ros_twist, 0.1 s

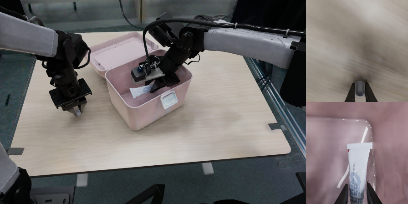R 346 90 46, 2 48 -88, 87 42 25, 26. L 281 319 17, -1 0 -100, 50 -87 -1, 14. Camera -119 136 566, 61 -8 -79, -7 -100 4

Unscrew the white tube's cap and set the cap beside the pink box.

right_twist: {linear: {x: 0.000, y: 0.005, z: 0.006}, angular: {x: 0.00, y: 0.00, z: 0.00}}
right_gripper: {position: 0.021}
left_twist: {linear: {x: 0.000, y: 0.000, z: 0.000}, angular: {x: 0.00, y: 0.00, z: 0.00}}
left_gripper: {position: 0.010}
